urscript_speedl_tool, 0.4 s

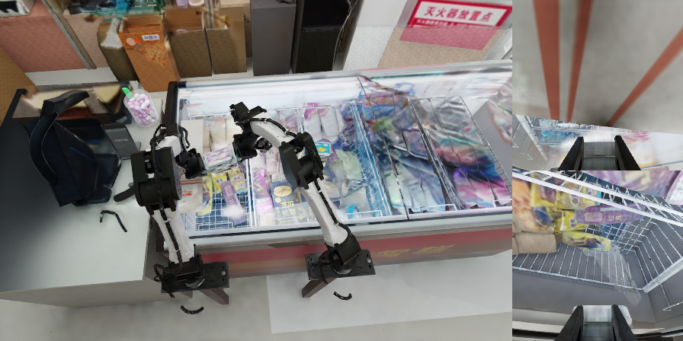R -83 950 587, -34 94 -9, 34 3 -94, 26. L -218 950 533, 34 93 15, -34 -3 94, 28. Camera 956, -1 87 49, 100 2 0

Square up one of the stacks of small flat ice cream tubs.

speedl(in_tool([0.000, 0.000, 0.000, 0.00, 0.00, 0.00]), a=5) # right
rq_move(183) # right
speedl(in_tool([-0.008, 0.000, 0.002, -0.01, 0.00, 0.00]), a=5) # left
rq_move(178) # left
